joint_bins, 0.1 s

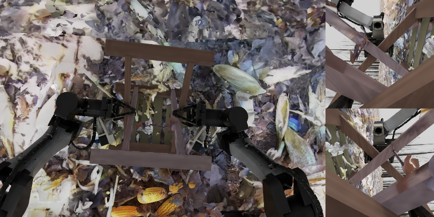R joints 17 124 59 63 -69 -88, 395 -104 147, 7 100 -1, 6 1 100, 77. L joints -24 134 77 56 71 88, 404 33 143, -10 -99 -1, -4 1 -100, 75. Camera 356 -3 823, 9 -9 -99, 0 -100 9

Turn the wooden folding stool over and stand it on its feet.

128 119 134 115 129 153 193 128 120 133 116 127 103 191
